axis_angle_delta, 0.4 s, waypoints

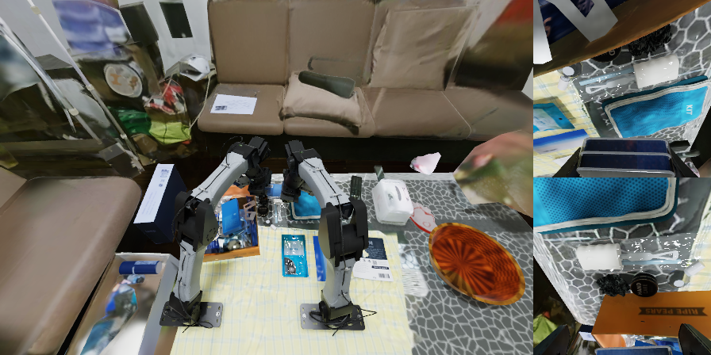R 403 -95 157, 20 21 -96, -98 12 -18, 84. L 405 -15 162, 8 -32 -94, 97 -18 14, 57. Camera -89 -45 838, 64 4 -77, 2 -100 -3

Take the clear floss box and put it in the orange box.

right position: 2.7 -10.2 -0.4; rotation: -0.50 -0.21 0.84 23.9; gripper: 8.4
left position: -2.9 8.6 1.4; rotation: 0.14 0.01 -0.99 26.2; gripper: 3.8
